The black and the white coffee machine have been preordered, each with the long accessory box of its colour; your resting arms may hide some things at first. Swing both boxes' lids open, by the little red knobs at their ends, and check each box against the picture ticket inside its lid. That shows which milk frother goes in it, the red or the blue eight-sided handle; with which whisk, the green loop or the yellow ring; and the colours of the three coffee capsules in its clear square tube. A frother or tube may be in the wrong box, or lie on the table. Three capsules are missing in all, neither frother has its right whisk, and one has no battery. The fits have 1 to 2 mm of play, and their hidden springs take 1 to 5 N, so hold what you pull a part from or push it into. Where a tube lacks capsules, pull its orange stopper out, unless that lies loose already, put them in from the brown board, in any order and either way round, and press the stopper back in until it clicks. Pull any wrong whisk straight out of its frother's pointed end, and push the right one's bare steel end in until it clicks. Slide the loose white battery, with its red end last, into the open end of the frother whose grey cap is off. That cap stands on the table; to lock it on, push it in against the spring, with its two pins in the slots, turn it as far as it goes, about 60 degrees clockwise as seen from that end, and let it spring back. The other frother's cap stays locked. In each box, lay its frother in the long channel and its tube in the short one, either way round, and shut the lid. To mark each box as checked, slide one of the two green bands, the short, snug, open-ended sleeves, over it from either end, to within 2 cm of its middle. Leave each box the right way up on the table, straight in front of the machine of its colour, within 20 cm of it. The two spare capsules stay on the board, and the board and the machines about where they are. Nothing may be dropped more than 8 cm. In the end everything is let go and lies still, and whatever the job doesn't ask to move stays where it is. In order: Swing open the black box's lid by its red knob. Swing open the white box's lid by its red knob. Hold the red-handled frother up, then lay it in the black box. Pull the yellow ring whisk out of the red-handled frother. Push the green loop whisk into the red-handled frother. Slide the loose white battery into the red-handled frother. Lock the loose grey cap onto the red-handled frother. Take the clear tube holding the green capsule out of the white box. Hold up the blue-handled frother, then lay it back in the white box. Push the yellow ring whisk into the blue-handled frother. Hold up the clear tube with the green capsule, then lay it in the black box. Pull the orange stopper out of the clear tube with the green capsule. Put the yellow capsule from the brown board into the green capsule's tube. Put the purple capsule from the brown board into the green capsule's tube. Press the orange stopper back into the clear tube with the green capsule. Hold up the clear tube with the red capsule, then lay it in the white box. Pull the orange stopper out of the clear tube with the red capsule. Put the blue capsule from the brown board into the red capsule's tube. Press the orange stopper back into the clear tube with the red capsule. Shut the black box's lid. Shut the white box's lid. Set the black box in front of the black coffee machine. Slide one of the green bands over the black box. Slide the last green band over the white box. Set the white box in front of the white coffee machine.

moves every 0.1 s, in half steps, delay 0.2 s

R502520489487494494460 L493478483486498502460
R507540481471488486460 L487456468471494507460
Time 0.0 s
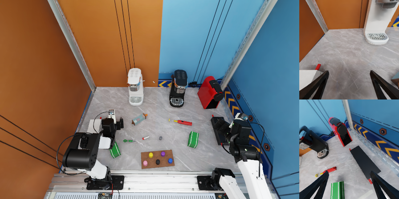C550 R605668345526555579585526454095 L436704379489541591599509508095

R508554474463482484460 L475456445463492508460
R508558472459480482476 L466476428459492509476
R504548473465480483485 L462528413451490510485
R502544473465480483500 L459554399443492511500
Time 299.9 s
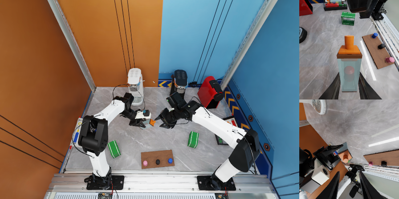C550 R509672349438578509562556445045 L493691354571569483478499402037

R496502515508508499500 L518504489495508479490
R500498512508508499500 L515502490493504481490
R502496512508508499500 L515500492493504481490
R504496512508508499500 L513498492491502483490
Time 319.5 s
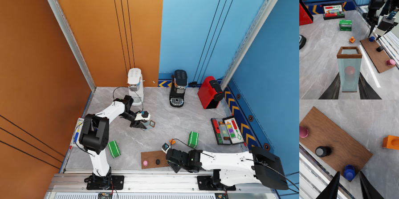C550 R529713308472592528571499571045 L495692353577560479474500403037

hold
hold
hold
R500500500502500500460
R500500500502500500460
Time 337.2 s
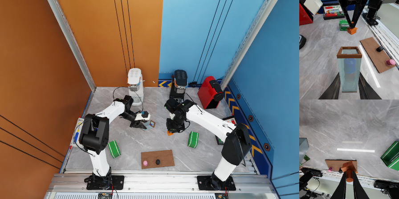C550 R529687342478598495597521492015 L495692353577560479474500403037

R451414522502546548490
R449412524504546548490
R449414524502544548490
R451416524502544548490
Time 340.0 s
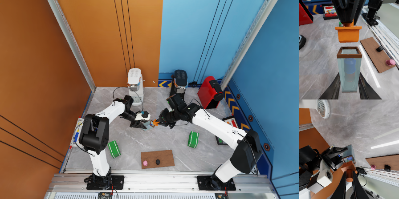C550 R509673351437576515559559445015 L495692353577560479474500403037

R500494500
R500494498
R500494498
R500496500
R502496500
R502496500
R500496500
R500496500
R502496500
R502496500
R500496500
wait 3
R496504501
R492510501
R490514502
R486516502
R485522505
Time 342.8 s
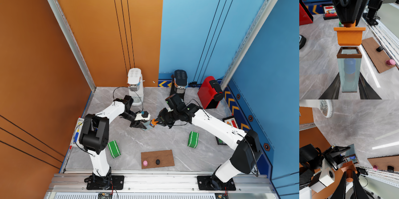C550 R507672352436575516558561446015 L495692353577560479474500403037

R500522500
R502512498
hold
hold
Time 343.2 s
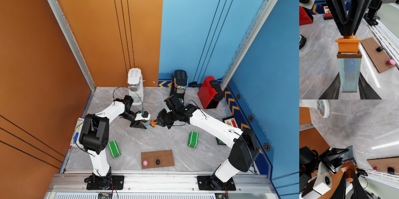C550 R507675352437576515559560445015 L495692353577560479474500403037

hold
R498502498
R498504498
R496506501
R494508501
R492510503
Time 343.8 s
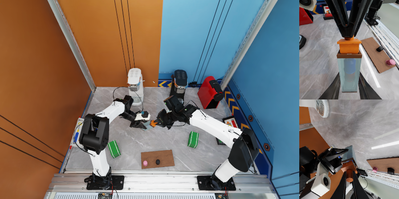C550 R506676351437576515559560445015 L495692353577560479474500403037

R490514504
R488514504500502500490
R488514504
R488514504500504498490
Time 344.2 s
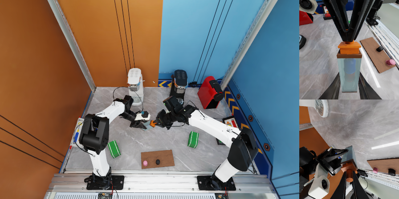C550 R505677352437576515559560445015 L495692353577561479474500403037

R485516505
R486514504 L502496500
R488512504 L504496499
R494506503 L504496499
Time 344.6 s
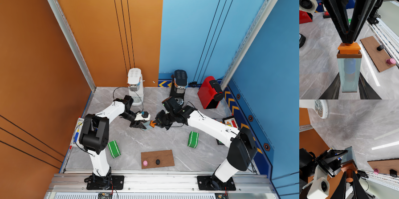C550 R504679352438577516558559444015 L495692353576562480474500403037

R496502501 L504496499
R496502501 L502496500
R496502501 L502496500
R496502501 L502496500
R496502503 L502496500
R496502501 L502496500
R496502501 L504496497
L504496497
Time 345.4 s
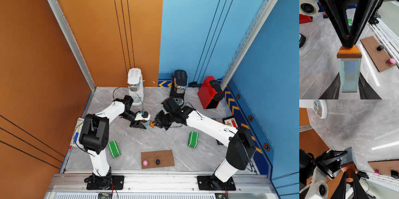C550 R504679352438577517558559444015 L495692353576562480474500403037

L504496497
R498502500498500500518 L504496497
R498502500498500500518 L504496497
R500502500498500500516 L504496497
R505504495
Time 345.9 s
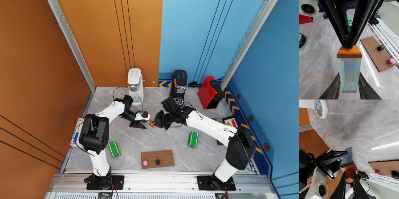C550 R503679353437576517557560445031 L495692353577561480474500403037

R505504495
R505504495
R505504495
R505504495
R521488491
R535470488
R560462482499496494500 L480478499499494504490
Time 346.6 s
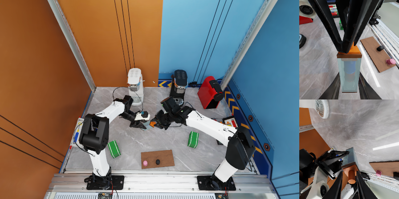C550 R503679352438576517558559444032 L495692353577561479474500403037

R580454479503494491500 L457460499497486509490
R574450484507494495500 L445460501498484512490
R590470481506492487500 L428474504497474521490
R606500477502492477500 L414494510496464527490
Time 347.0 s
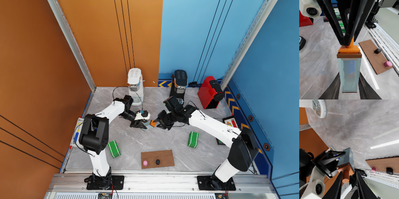C550 R508675351437576516559560446032 L495688351579558478475497403037

R603516473500490474500 L414510510495464529490
R599510474504488477500 L415530500492464536490
R597500476509486480500 L413544498488464540490
R592496481511488482500 L415548500491464542490
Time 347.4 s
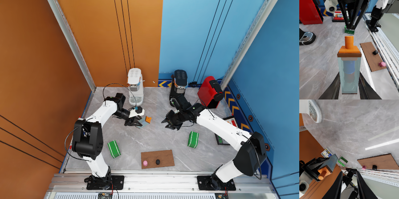C550 R522677348446583511567550445032 L487681353581558489490494401037

R594498481511486482500 L408546505493462544490
R594500481511486480500 L404544505493460544490
R588502482511486482500 L408544507493464544490
R592502481511486480500 L406546505493462544490
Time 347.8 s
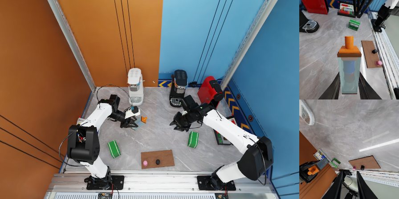C550 R535679346453588510573545449032 L479683352577564497507487401037

R594504479511484480500 L403546503491462546490
R588502480511486480500 L405546501491462544490
R592504479511484480500 L401544504491462546490
R594504477511484478500 L397546500489460546490
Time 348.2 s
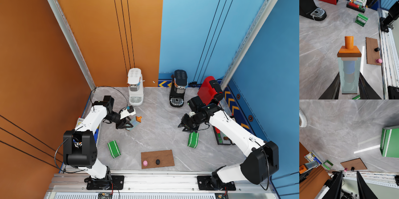C550 R548681344461592509579538453032 L471684352571570505523483404037

R588504480509484480500 L401544500489462544490
R590504477509484478500 L398544498487460545490
R592506477509482478500 L396542496487458547490
R586506478509484478500 L400542494487462545490
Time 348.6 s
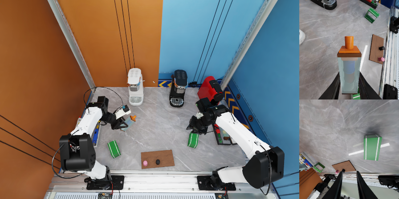C550 R560683342469595509585532457032 L463685353564576512540481410037

R589506475509484478500 L395542493485460547490
R591506475509482478500 L391540491485458547490
R586504478509484478500 L397540488485460545490
R588504478508482476500 L393538487483458545490
